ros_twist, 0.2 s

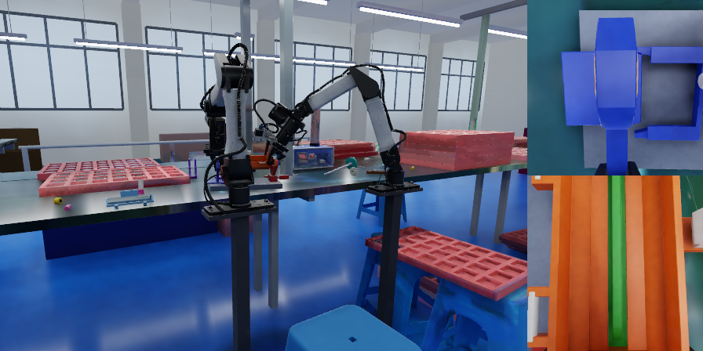R 324 58 107, 36 46 -81, 93 -27 25, 68. L 328 272 85, 25 -6 -97, -27 -96 -1, 10. Camera -882 649 288, 89 -42 -18, -43 -90 0

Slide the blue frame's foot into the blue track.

right_twist: {linear: {x: 0.000, y: 0.000, z: 0.000}, angular: {x: 0.00, y: 0.00, z: 0.00}}
right_gripper: {position: 0.028}
left_twist: {linear: {x: -0.008, y: -0.025, z: -0.003}, angular: {x: 0.00, y: 0.00, z: 0.01}}
left_gripper: {position: 0.000}
